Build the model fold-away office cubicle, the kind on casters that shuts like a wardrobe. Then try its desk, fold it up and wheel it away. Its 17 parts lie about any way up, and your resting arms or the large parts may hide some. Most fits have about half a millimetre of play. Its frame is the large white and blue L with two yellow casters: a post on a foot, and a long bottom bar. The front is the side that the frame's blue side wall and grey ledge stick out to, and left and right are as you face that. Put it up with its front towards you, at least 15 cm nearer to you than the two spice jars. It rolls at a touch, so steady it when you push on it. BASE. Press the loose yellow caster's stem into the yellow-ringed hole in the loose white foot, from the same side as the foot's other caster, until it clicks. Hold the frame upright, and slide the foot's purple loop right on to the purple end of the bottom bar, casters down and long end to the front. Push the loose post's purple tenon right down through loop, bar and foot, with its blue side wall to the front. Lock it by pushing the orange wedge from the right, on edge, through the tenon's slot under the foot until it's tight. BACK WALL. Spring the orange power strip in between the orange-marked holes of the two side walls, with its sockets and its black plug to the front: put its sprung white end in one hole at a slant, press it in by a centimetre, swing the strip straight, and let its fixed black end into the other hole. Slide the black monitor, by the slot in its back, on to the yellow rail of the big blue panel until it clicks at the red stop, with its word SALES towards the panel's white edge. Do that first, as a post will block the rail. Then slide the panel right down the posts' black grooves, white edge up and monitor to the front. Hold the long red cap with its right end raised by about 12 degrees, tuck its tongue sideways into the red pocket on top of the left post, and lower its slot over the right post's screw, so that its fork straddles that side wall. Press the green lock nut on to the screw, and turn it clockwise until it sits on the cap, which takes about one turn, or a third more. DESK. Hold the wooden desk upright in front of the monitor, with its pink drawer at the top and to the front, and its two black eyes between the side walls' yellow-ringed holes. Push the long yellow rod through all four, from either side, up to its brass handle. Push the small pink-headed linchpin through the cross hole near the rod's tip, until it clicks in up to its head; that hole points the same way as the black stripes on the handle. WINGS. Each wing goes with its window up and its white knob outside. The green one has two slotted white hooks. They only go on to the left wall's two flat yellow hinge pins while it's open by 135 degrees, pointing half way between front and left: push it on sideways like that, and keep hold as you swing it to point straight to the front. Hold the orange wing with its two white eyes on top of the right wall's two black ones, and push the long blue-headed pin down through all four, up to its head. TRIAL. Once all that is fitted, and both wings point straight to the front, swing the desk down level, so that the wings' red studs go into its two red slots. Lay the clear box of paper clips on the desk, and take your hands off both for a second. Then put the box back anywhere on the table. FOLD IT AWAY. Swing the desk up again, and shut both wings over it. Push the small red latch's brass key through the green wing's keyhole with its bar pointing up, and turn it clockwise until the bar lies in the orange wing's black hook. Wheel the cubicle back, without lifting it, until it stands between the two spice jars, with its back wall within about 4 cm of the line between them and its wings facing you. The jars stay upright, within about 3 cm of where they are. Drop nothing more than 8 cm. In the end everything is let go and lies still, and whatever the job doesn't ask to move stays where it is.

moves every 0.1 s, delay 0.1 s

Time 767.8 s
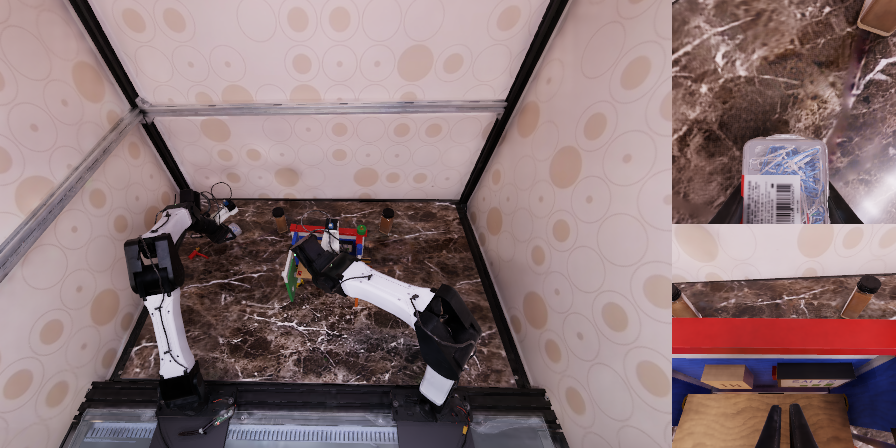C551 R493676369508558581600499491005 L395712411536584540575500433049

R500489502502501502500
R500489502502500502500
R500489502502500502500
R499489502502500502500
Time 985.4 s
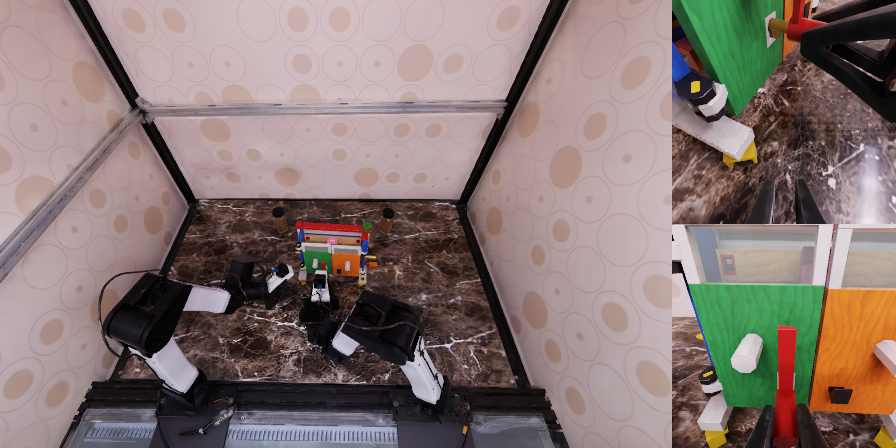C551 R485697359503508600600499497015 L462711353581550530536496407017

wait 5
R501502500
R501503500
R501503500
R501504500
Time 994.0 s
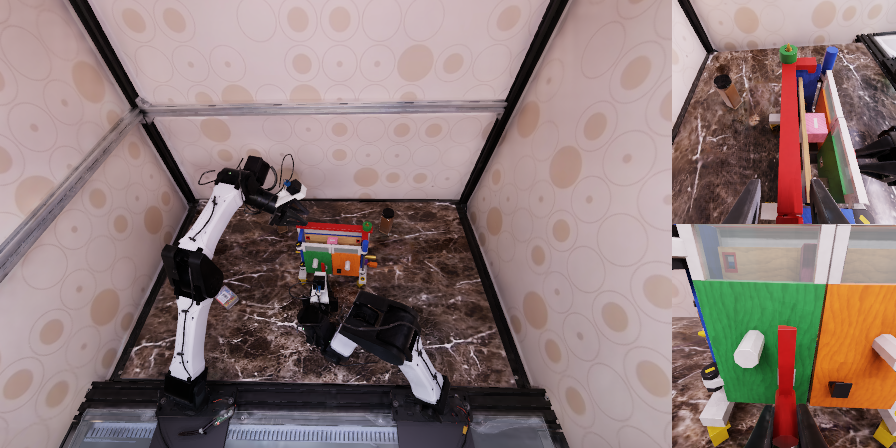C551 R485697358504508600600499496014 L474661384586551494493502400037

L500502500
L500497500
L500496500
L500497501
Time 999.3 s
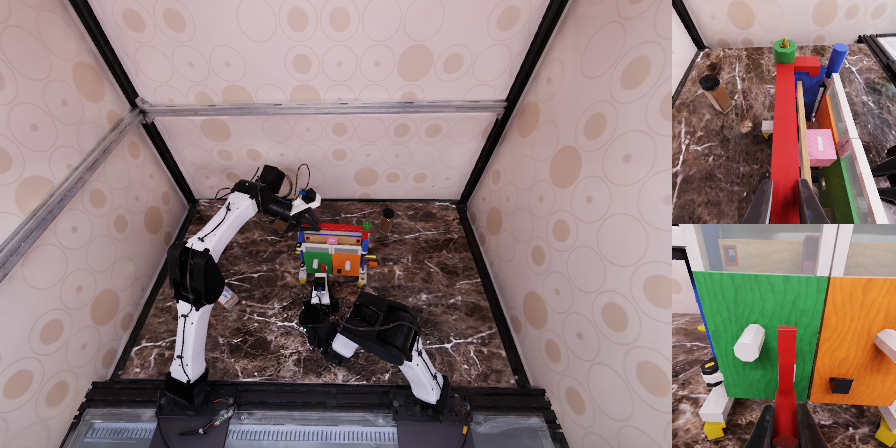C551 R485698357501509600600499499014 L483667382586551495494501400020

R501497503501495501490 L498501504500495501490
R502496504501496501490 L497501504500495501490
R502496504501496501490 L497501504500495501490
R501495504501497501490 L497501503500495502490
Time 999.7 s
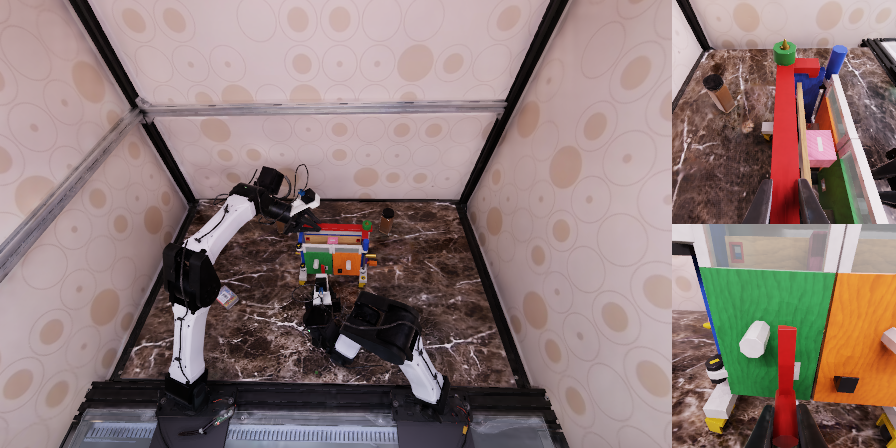C551 R485699357496509600600499504015 L483666382587549498497501400020

R501496503 L497501503500495502490
R501496503 L497501503500496503490
R502497503 L497501503500497503490
R502497502 L497501503500497503490
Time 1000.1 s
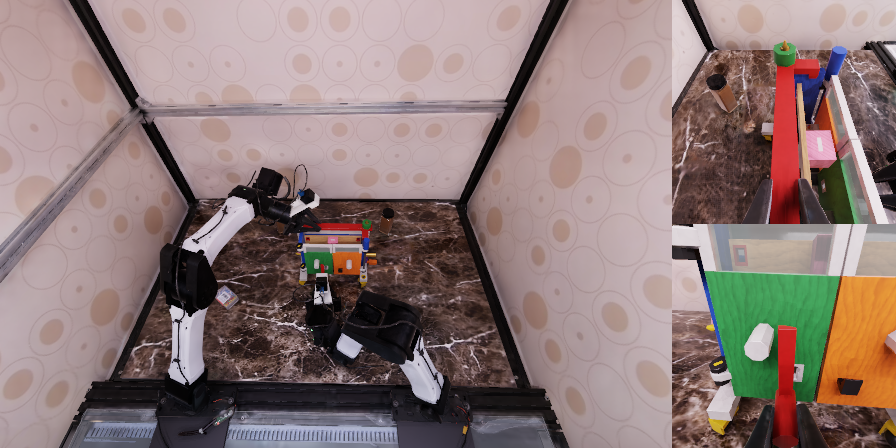C551 R485698358494509599600499506015 L483666383587549499499500400020

R502498501 L497501503500498503490
L497501503500498503490
L497501503500498503490
L497501503500498503490
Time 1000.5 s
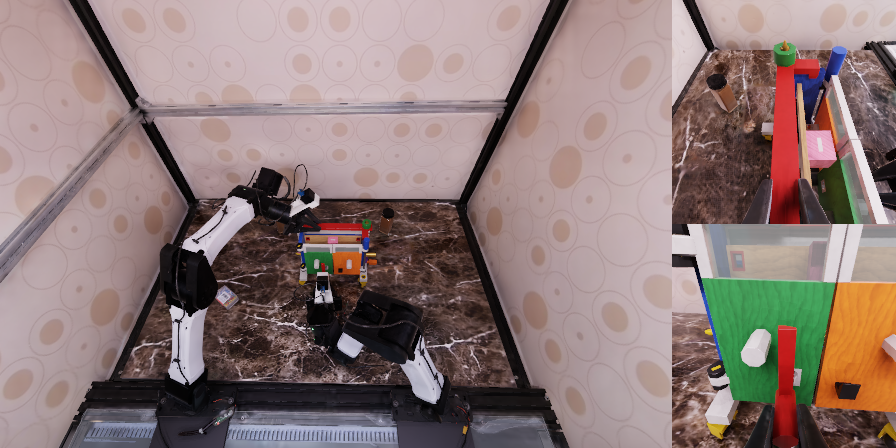C551 R485698358494508599600499506015 L483666383587549500499500400020

L497502502500498502490
L498502502
L498501502
L498501502
L498501501
L498501501
L498501501
L498501501
L498501501
L498501501
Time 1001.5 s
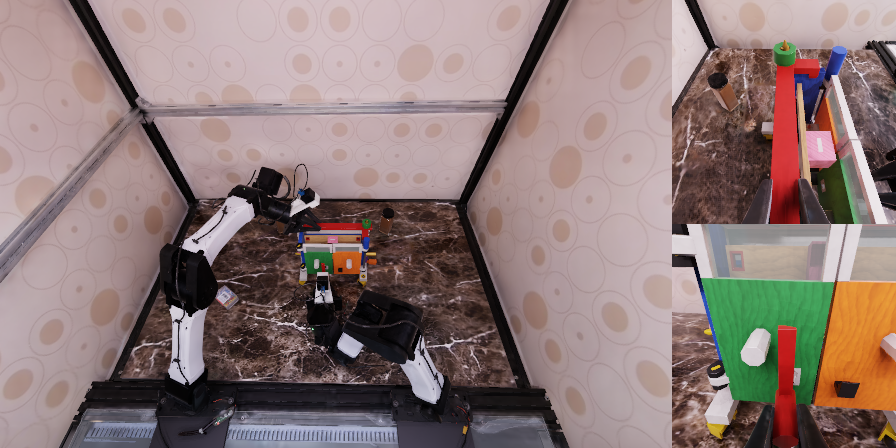C551 R485698358494508599600499506015 L482666383587550500500500400020

L498501501
hold
hold
hold
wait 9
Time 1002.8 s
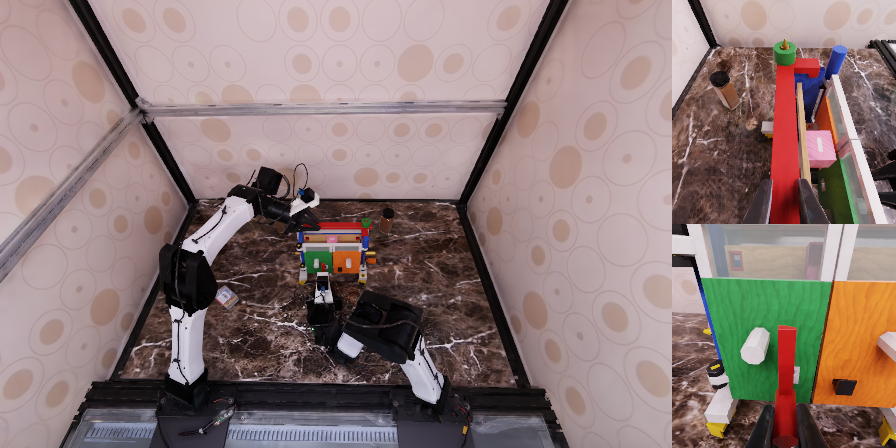C551 R485698358494508599600499506015 L482666383586550501501500400020

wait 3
R501501501
R502501501500501500490
R503501501
R503501501500502500490
R503501502
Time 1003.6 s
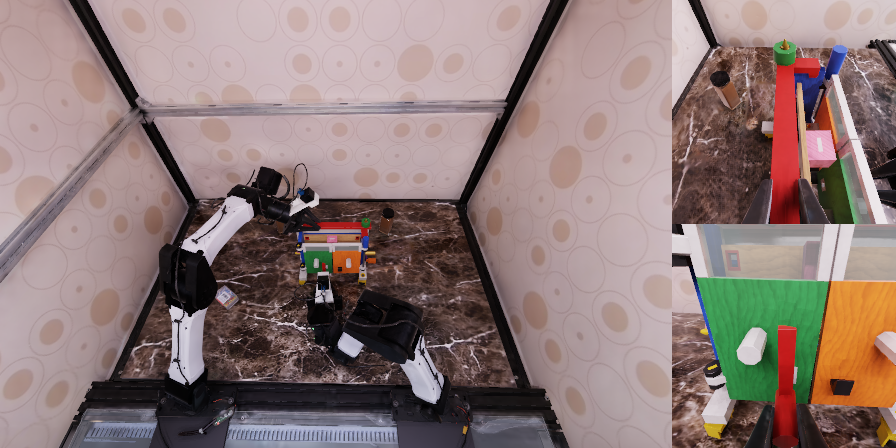C551 R486698358495508600600499505015 L482666383586550501501500400020

R502500503
R501500502
R500500502
hold
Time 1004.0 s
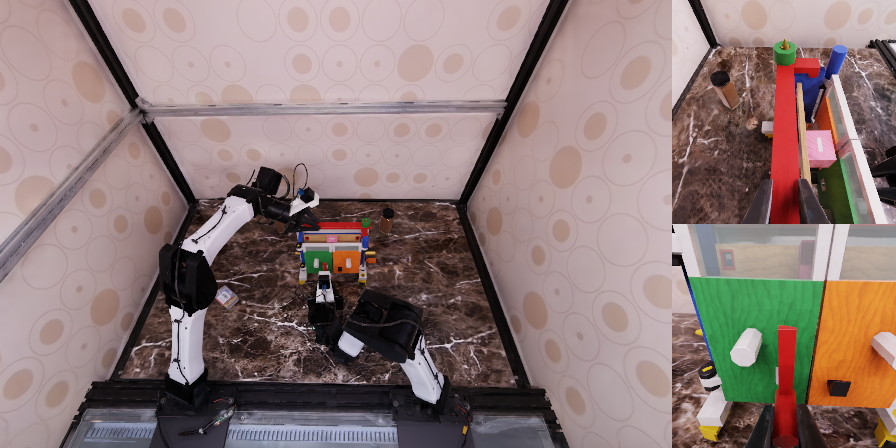C551 R487698359496508600600499504014 L482666383586550501501500400020

hold
R499500502
R498500503
R498500504
R497500505
R497501505
R497502505
R497502506
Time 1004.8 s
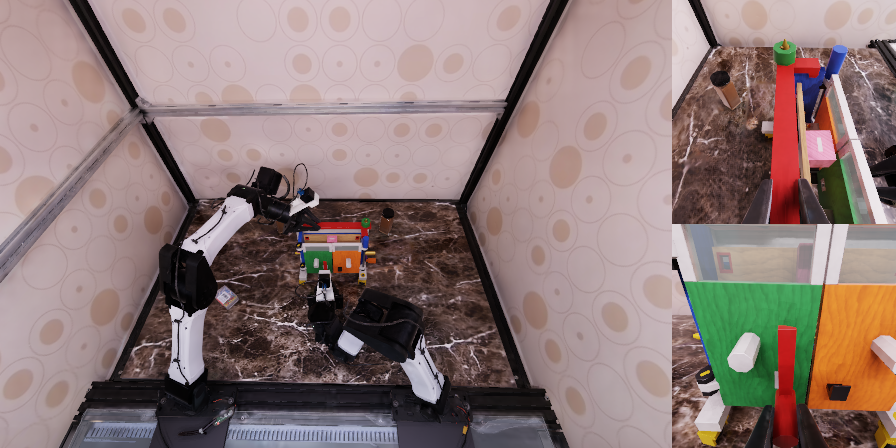C551 R487697360496508600600500504015 L482666383586550501501500400020

R497502507
R497502508
R497502508
R498502509 L502500498
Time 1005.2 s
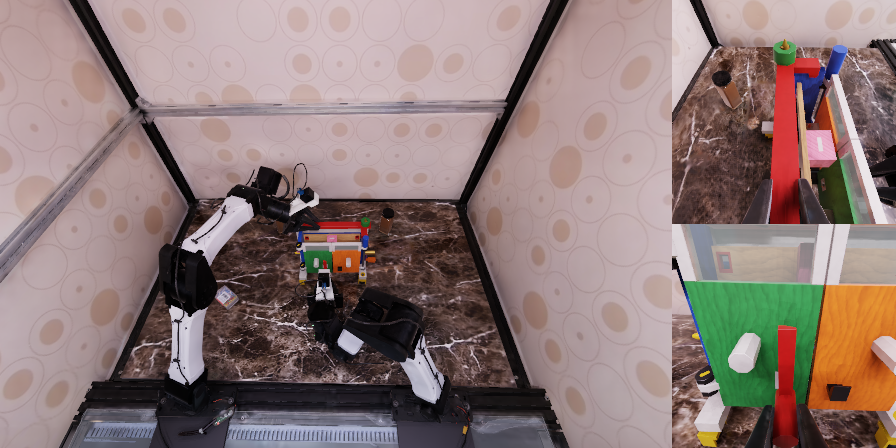C551 R486697361496508600600500504014 L482666384586550502502501400020

R498502508 L502500498
R498502507 L502500498
R498502505 L502500498
R498502504 L502500499
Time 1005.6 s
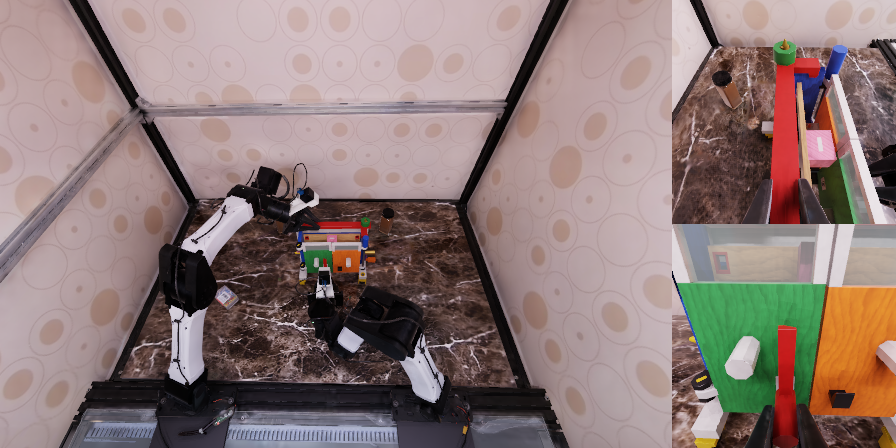C551 R486697362496508600600500504014 L482666384586550502502501400020

R498502503 L502500499
R498502503
R498502502
R499501501
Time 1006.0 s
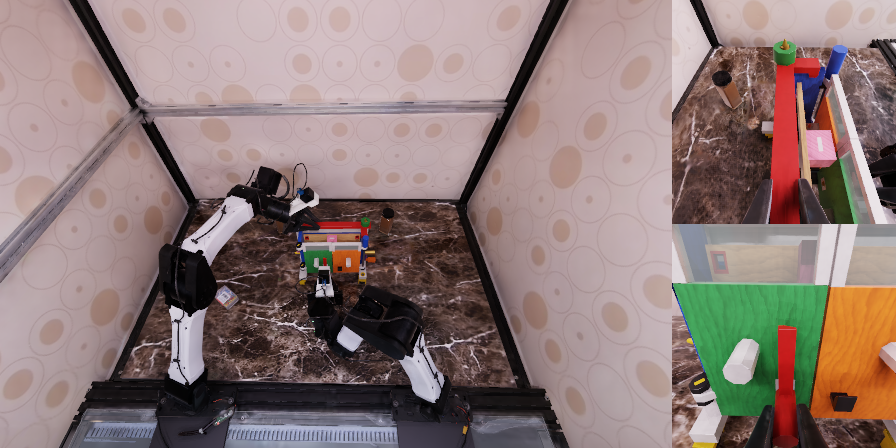C551 R486697363496508600600500504014 L482666384586550502502501400020

hold
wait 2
R499500501
R499501502
R499500503
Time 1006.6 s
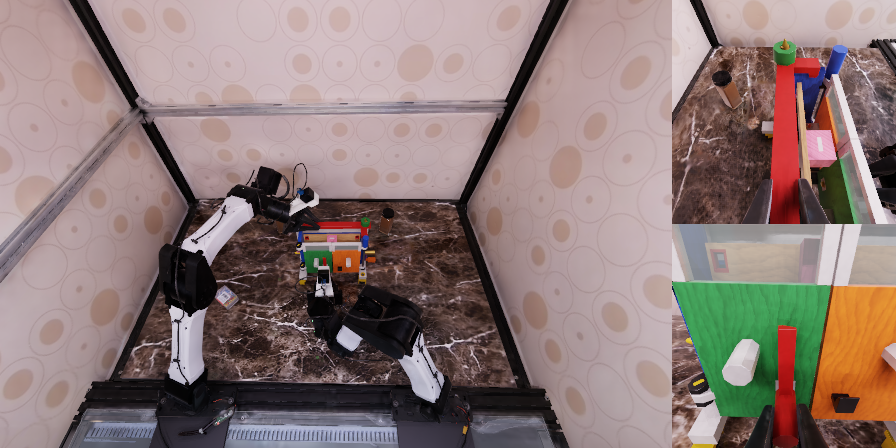C551 R486698363497508600600499504015 L482666384586550502502501400020

R499500504
R499500504
R499501505
R499501505
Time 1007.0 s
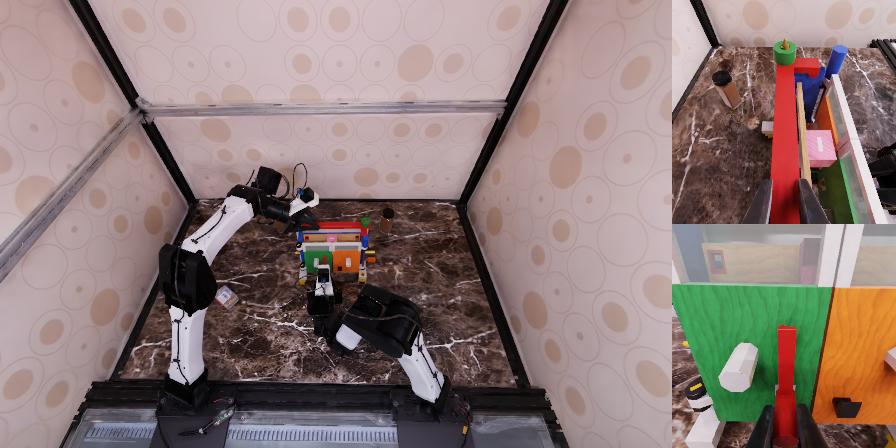C551 R486697364497508600600500503014 L482666384586550502502501400020

R499501505
R499501504
R500500500
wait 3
R500500501
R500500502
R500500502500500508490
R500500501500500515490
R500500501500500522490
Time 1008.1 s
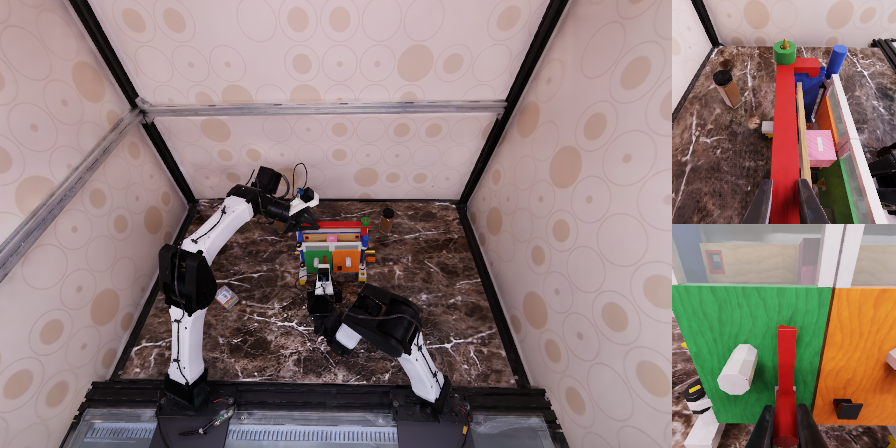C551 R486698365497508600600503503015 L482666384586551502502501400020

R500500501500499526490
R500500501500499529490
R500500501500499530490
R500500501501499530490
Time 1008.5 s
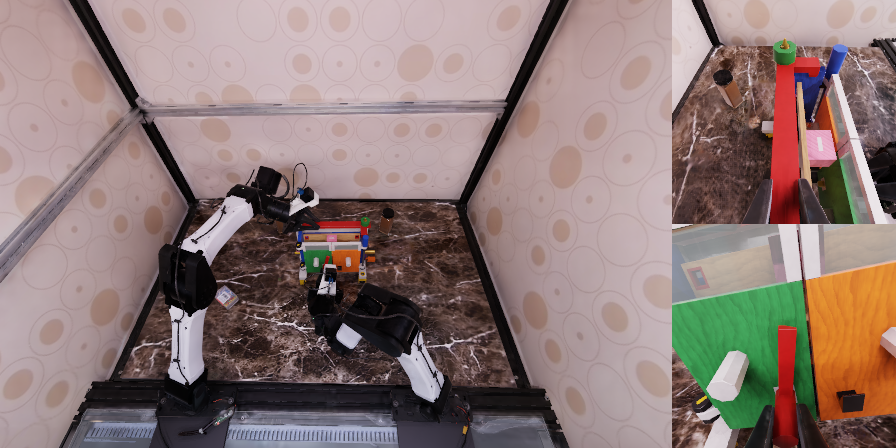C551 R486698365495507600597526503015 L481666384586551502502501400020

R500500501501499530490
R500499501500499531490
R500499500500499531490
R500499500499499531490
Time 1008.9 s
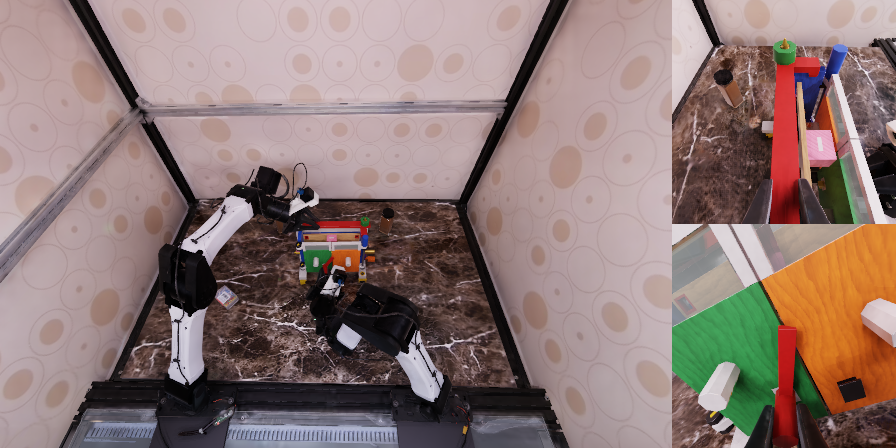C551 R486698365494506600587550502015 L481666384586551502502501400020

R501499500499499530490
R501499500499499530490
R501499500499499530490
R501499500499499530490
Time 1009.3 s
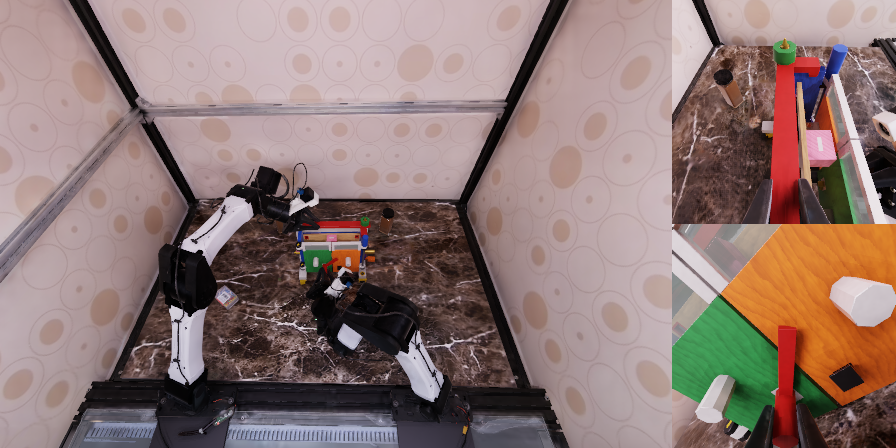C551 R486697365492505600570571502015 L481666384586551502502501400020

R501498500499499530490
R501498500499500530490
R501498500499500531490
R501498500499500531490
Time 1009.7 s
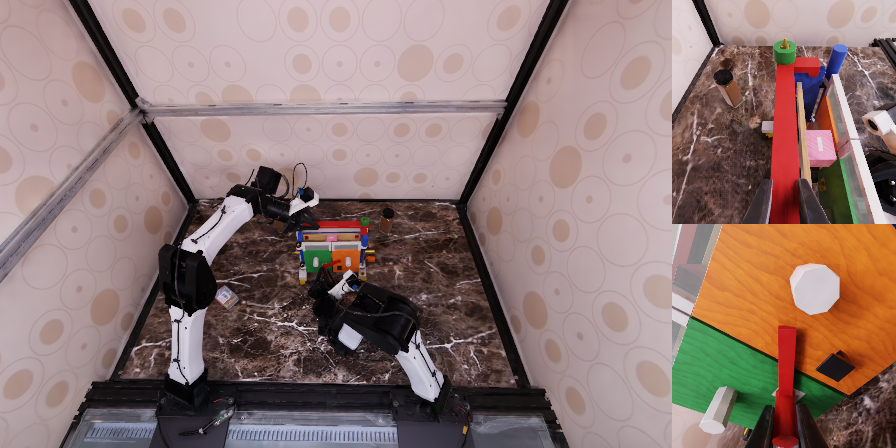C551 R486697365491505599549587500015 L481666384586551502502501400020

R501498500499500531490
R501498500499500523490
R501499500500500515490
R501499500500500509490
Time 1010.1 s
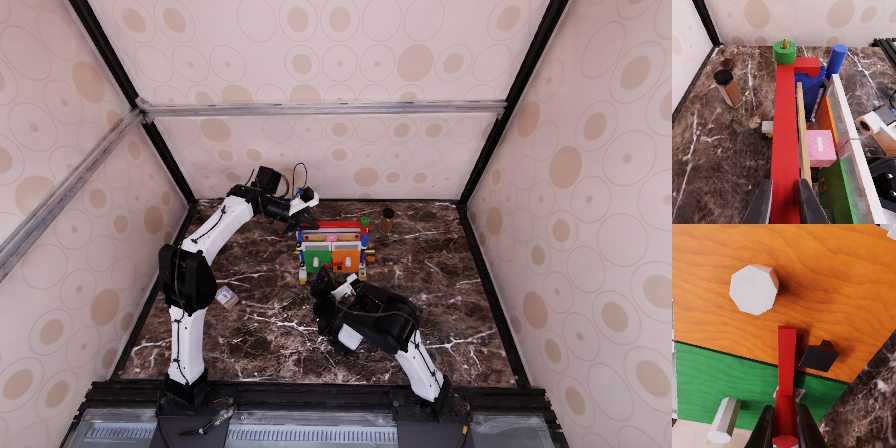C551 R486697365491504599529596498014 L481666384586551502502501400020

R501499500501500506490
R501499500501499504490
R501499501501499503490
hold
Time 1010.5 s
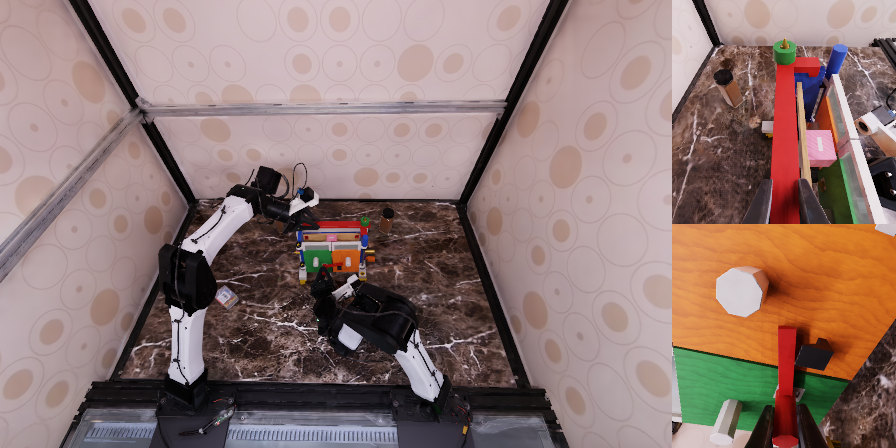C551 R486697365490504599526597499014 L481666384586551502502501400020

hold
hold
hold
hold
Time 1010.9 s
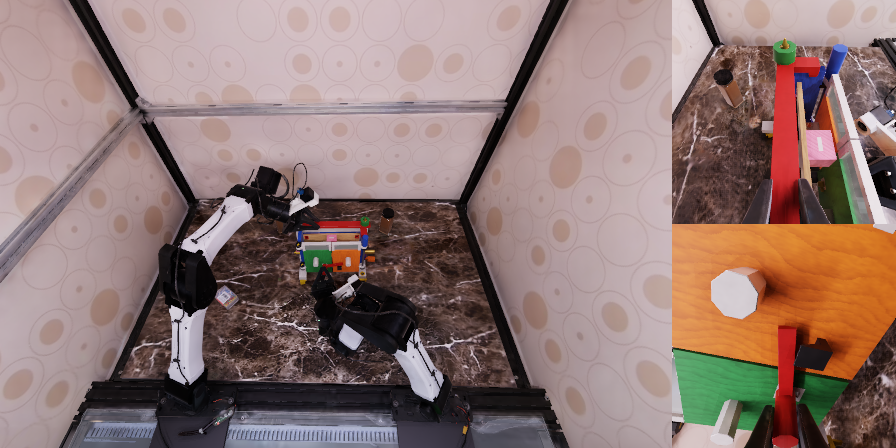C551 R486697365490503599525597499014 L481666384586551502502501400020

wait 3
R501499500500501504490
R501500499499501507490
R501500499499501510490
R501500499499501512490
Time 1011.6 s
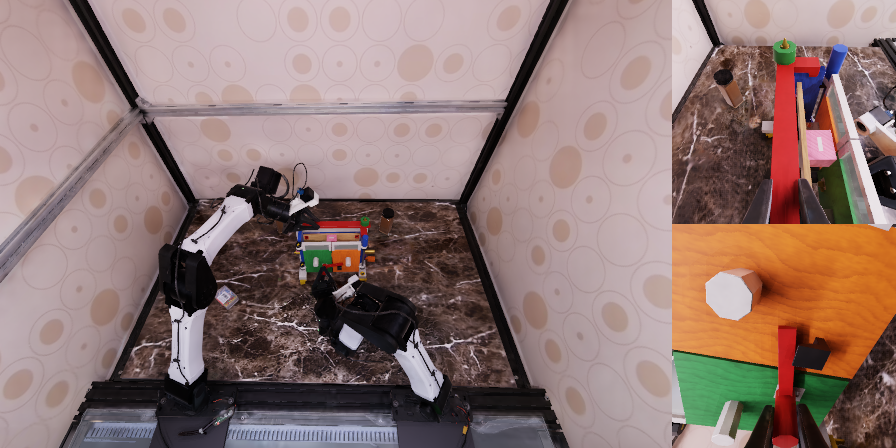C551 R486697365490503599520598499015 L481666384586551502502501400020

R501500499499501512490
R500500499499501513490
R500500499500501513490
R500500499500501513490
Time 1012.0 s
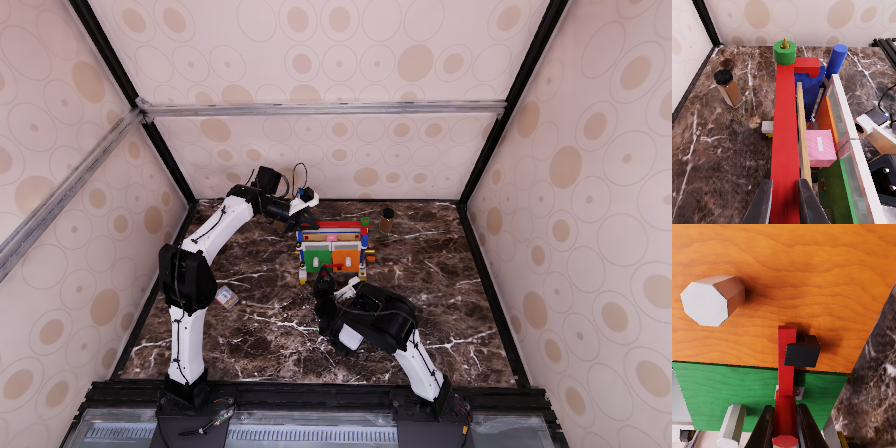C551 R486697365490503599508600498015 L481666384586551502502501400020

R500500499500501513490
R500499499500501513490
R500499500500501513490
R500499499500501513490
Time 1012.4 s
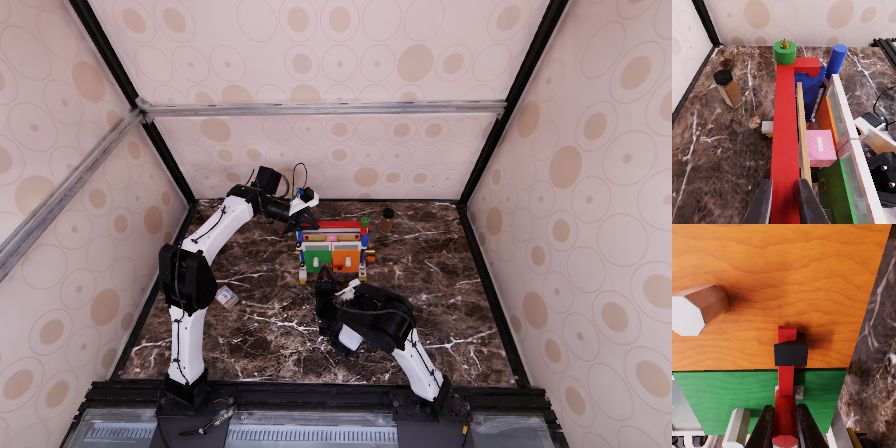C551 R486697365490501599496600498015 L481666384586551502502501400020

R500500499499501513490
R500500500500500500490
hold
hold
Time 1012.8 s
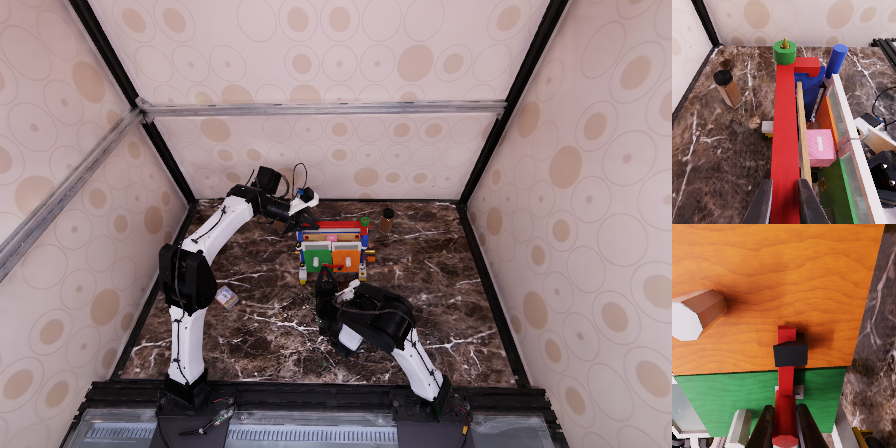C551 R486697365490501599495600498014 L481666384586551502502501400020

hold
R500501499
R500502497
R500502497
R500502498
R500502498
R500502498
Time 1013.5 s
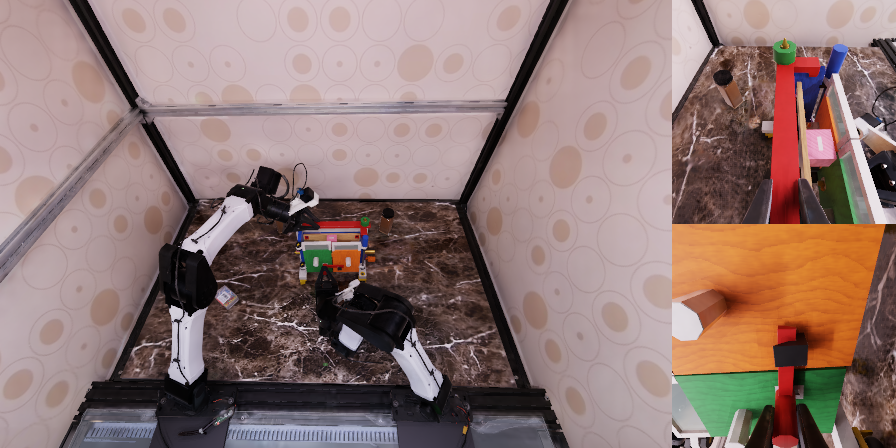C551 R486697365490501599495600499014 L481666384586551502502501400020

R500502498
R500502497
R500502498
R500502498
R500502498
R500502498
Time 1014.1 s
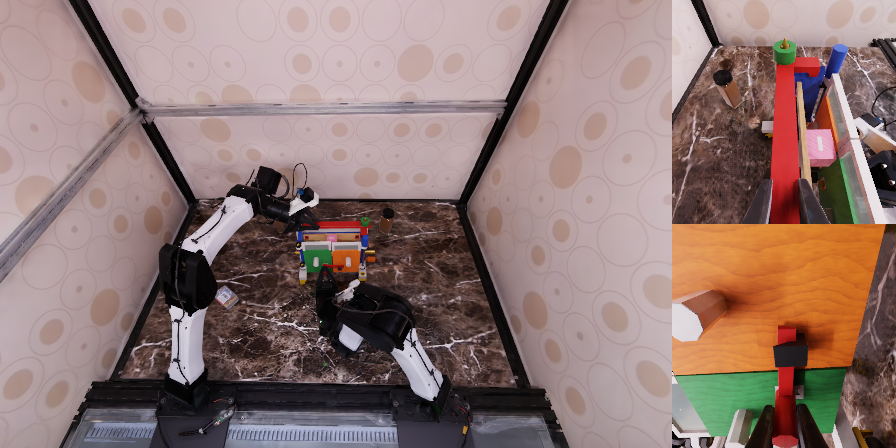C551 R486697365490501599494600499014 L481666384586551502502501400020

R499502498
R499502499
R500502499
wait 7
R500501500499500500514
R500501500499500500514
R500501500499500500512
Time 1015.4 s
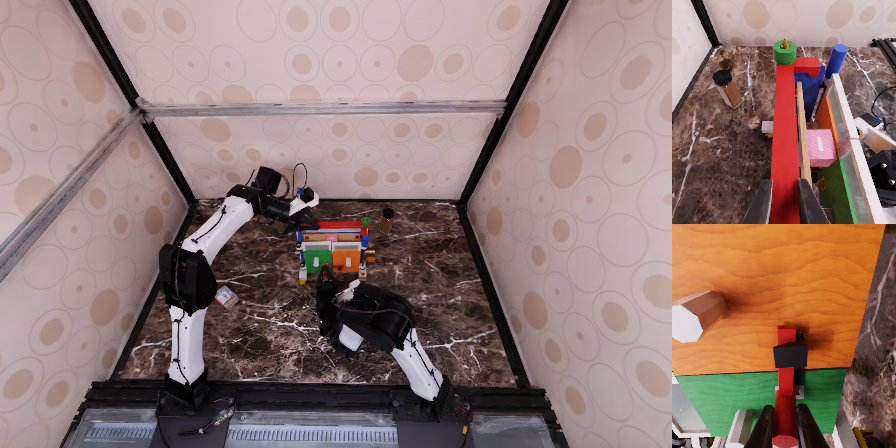C551 R487697365490501600494600499026 L482666384586551502502501400020

hold
hold
hold
R498499500
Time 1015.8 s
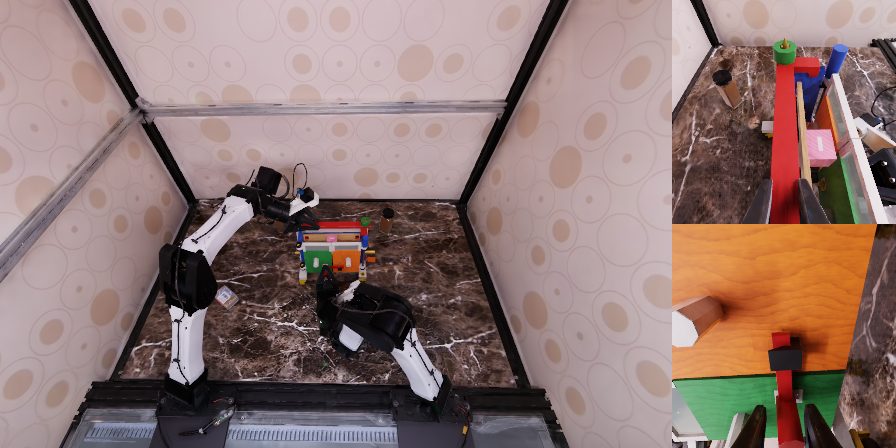C551 R487698365491502600495600498026 L482666384586551502502501400020

R498498500
R498498500
R498498500
R500498493
R500498487
R501497482
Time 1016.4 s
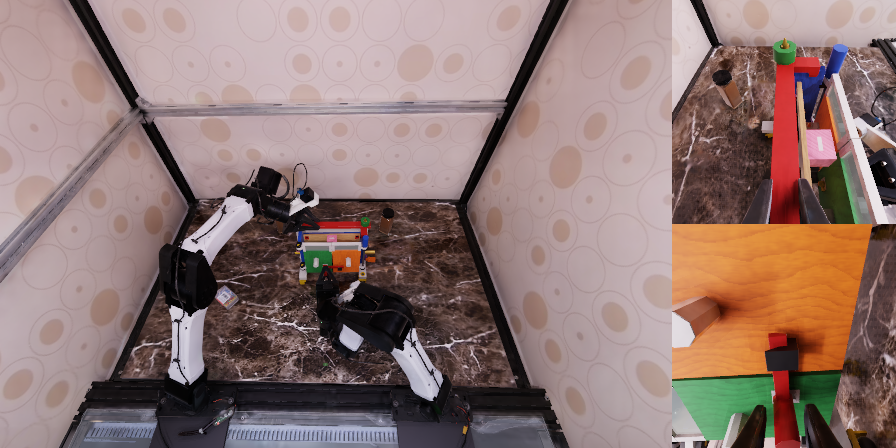C551 R487699363490503599497600497026 L482666384586551502502501400020

R500493482502500503500
R502492485502502503500
R502491491502502503500
R503491493502502503500
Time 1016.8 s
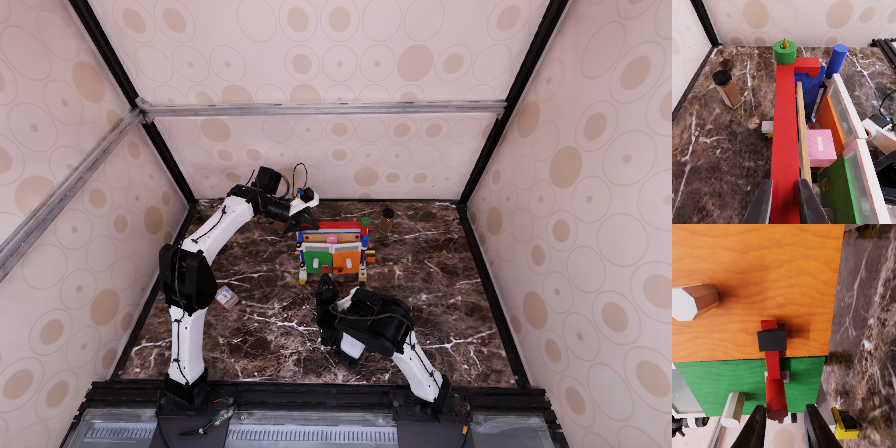C551 R486700358489504599498600496026 L482666384586551502502501400020

R503490492502502503500
R503490490502502503500
R502490489502502503500
R502490492502502504500
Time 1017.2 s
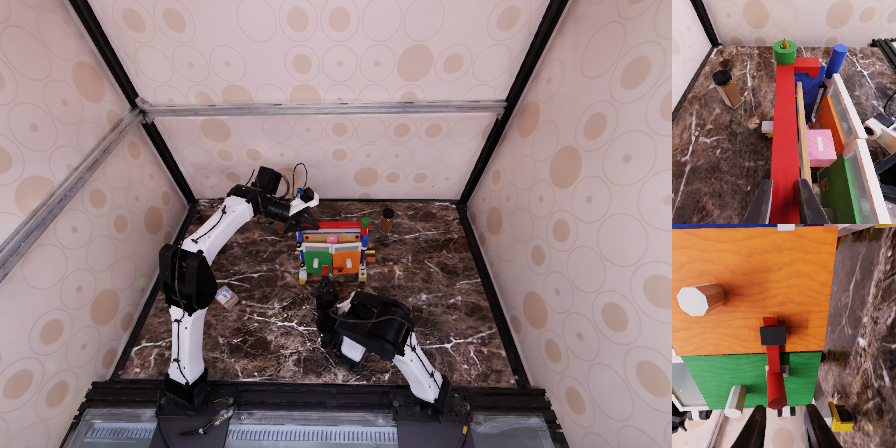C551 R487700356489504599498600496026 L482666384586551502502501400020

R502491495502503504500
R502491498502502504500
R502491498502502503500
R501492499502502503500
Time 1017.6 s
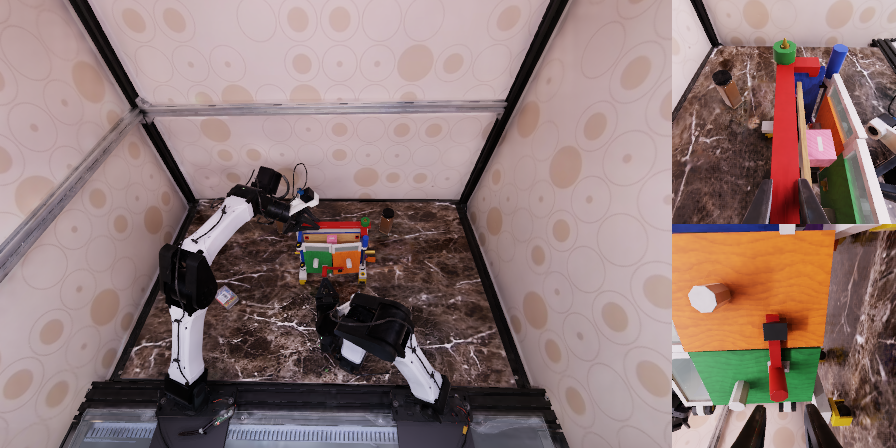C551 R487699355490503599498600496027 L482666384586551502502501400020

R501492499502502503500
R501493499501501503500
R500494499
R500496499
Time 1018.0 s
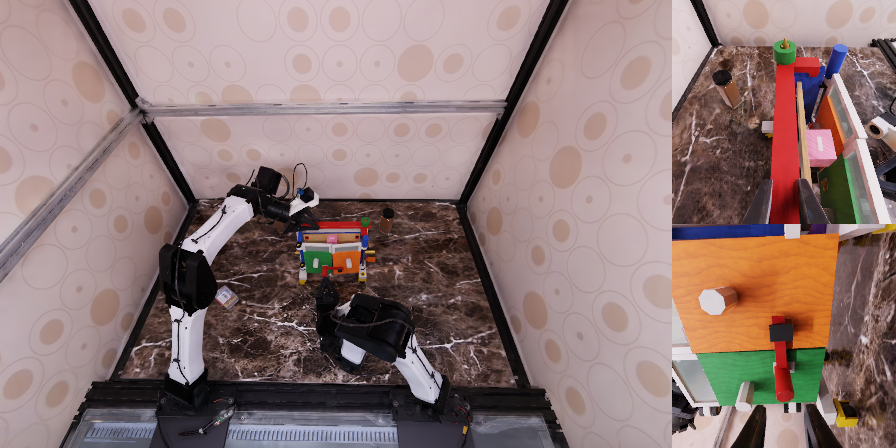C551 R487697355491502600495600498027 L482666384586551502502501400020

hold
R500503500
R500503500
R500503500
R500503500
R500503500
R500503500
R500502500
R500502500
